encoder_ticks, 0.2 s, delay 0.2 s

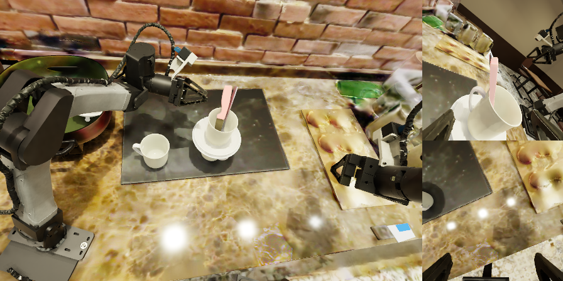R joints -12 78 98 -83 -6 -10, 281 -348 306, 47 2 -88, 1 -100 -2, 93. L joints -13 113 73 35 70 -33, 431 44 240, 11 -99 -3, -78 -11 61, 89. Camera 2 -4 710, 53 -2 -85, 25 -95 18
1915,2930,3165,1099,1976,1932,93,1897,3335,2879,2444,2848,1673,89

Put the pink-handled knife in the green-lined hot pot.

1915,2930,3165,1099,1976,1932,93,1857,3369,2926,2444,2825,1685,36
